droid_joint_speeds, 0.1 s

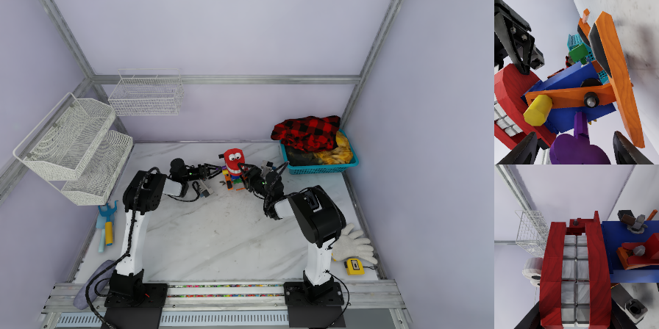R joints 24 110 44 65 -21 89, 431 -51 168, 72 70 -4, -2 -3 -100, 53. L joints -11 145 80 67 69 116, 487 49 90, 18 -98 3, 46 6 -88, 71. Camera -105 -70 883, 62 -1 -79, -1 -100 1

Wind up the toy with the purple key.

[0.01, 0.01, -0.01, 0.03, 0.01, 0.01, 0.87, 0.01, -0.02, 0.01, -0.09, 0.02, 0.06, 0.22]
